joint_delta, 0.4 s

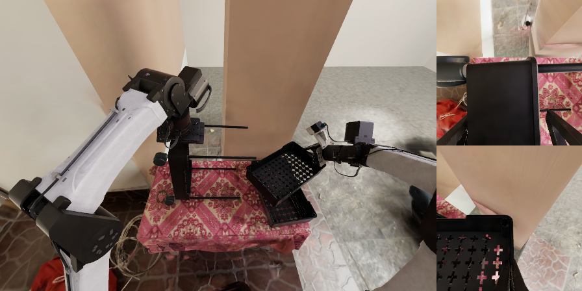R joints -12 109 76 -16 -35 -32, 492 -316 115, 64 45 -63, 56 -83 -3, 3. L joints -29 120 136 -86 -18 -27, 420 141 254, 44 12 -89, 5 -99 -11, 81. Camera 44 30 623, 69 0 -73, 0 -100 0

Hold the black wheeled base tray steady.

R425423524391462457497 L500500500500501501499
